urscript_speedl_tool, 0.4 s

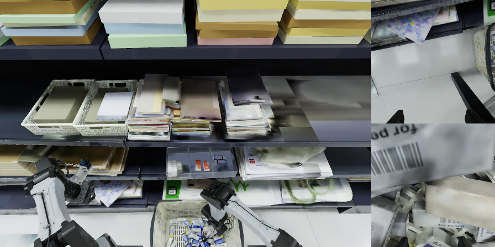R 179 1288 274, 8 100 6, -64 1 76, 50. L -395 757 275, 5 98 21, 98 -1 -18, 63. Camera 882, 0 76 65, 100 0 0

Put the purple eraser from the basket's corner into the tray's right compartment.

speedl(in_tool([0.001, 0.001, 0.000, 0.00, 0.01, -0.33]), a=5) # right
rq_move(118) # right
speedl(in_tool([0.000, 0.000, 0.000, 0.00, 0.00, 0.00]), a=5) # left
rq_move(89) # left
